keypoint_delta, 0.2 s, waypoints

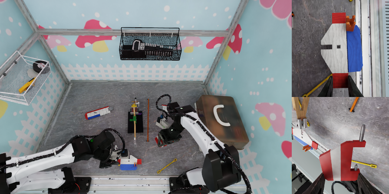R 97 742 285, -41 88 -24, 79 47 39, 54. L -139 793 213, 50 87 -3, 3 -4 -100, 25. Camera 883, 1 78 63, 100 -1 0

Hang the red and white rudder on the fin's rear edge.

R511472512466472534449476470 L522486509520491530518486506
